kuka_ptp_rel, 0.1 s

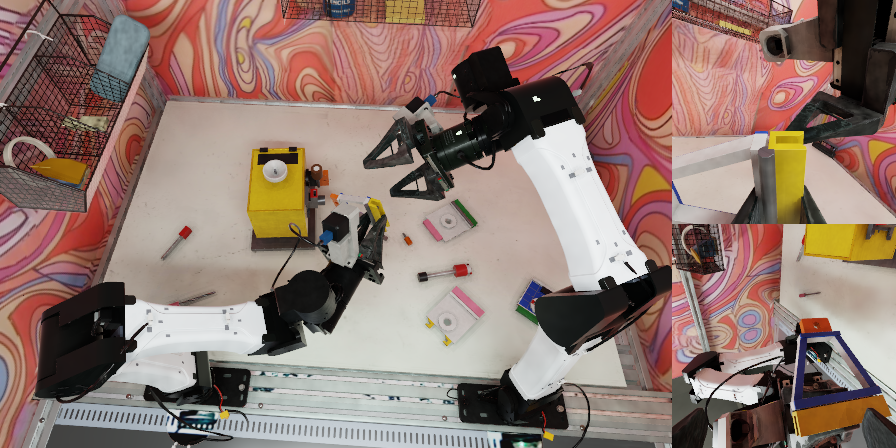R joints 24 104 122 -85 -56 28, 275 -26 348, -15 84 -51, 6 -51 -86, 91. L joints -71 77 37 50 -44 -9, 235 -17 285, 89 -44 11, -46 -85 27, 24. Camera -87 24 853, 48 3 -88, 6 -100 0

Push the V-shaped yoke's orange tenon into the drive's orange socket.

R: GRIP(90.7)
L: PTP_REL {A1 0.23, A2 0.44, A3 0.18, A4 1.08, A5 -0.47, A6 0.03}
L: GRIP(0.0)
